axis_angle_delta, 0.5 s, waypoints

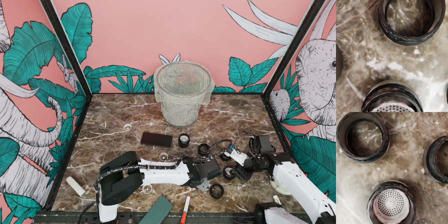R 207 -233 87, 28 33 -90, 76 -65 1, 56. L 171 -73 57, 34 -24 -91, -58 -82 0, 43. Camera -141 64 890, 64 0 -77, 1 -100 0

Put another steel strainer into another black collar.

right position: 0.0 0.0 0.0; gripper: 5.6
left position: -0.1 0.2 0.0; rotation: 0.98 0.09 0.16 0.2; gripper: 5.6
